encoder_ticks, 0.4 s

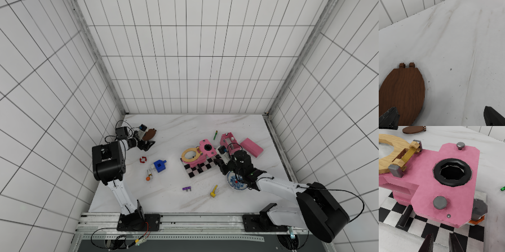R joints 30 74 25 18 -12 -6, 289 -91 106, 61 61 -50, 70 -71 -2, 19. L joints 18 113 63 -2 46 43, 460 327 65, 63 -56 -54, -66 -75 0, 93. Camera -119 57 882, 64 1 -76, 0 -100 0
2393,2888,2332,2253,1906,1975,19,2258,3328,2766,2026,2577,2535,93

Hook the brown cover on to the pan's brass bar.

2393,2888,2332,2253,1906,1975,20,2293,3426,2846,2083,2635,2526,93
